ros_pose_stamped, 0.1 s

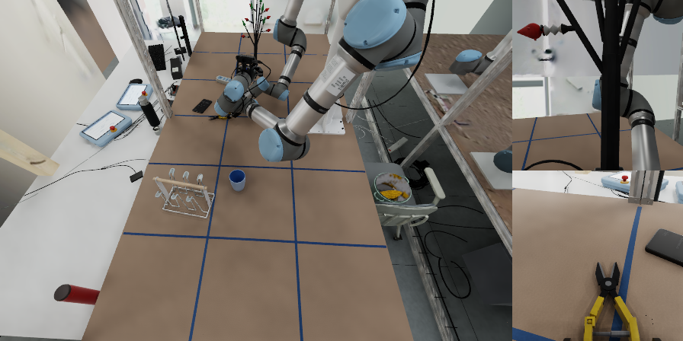R 604 -7 21, 76 20 -62, 25 -97 0, 72. L 421 18 368, -26 -95 -17, -96 26 0, 15. Camera 373 1108 1006, 2 -57 -82, -100 -4 0
right_pose: {position: {x: 0.6042, y: -0.0071, z: 0.0209}, orientation: {x: -0.893, y: -0.114, z: -0.431, w: 0.057}}
right_gripper: {position: 0.0724}
left_pose: {position: {x: 0.4205, y: 0.0181, z: 0.3685}, orientation: {x: 0.465, y: -0.608, z: 0.390, w: 0.512}}
left_gripper: {position: 0.0153}

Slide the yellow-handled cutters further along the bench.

right_pose: {position: {x: 0.6052, y: -0.0071, z: 0.0169}, orientation: {x: -0.893, y: -0.114, z: -0.432, w: 0.056}}
right_gripper: {position: 0.0726}
left_pose: {position: {x: 0.4204, y: 0.0180, z: 0.3685}, orientation: {x: 0.465, y: -0.608, z: 0.389, w: 0.513}}
left_gripper: {position: 0.0000}
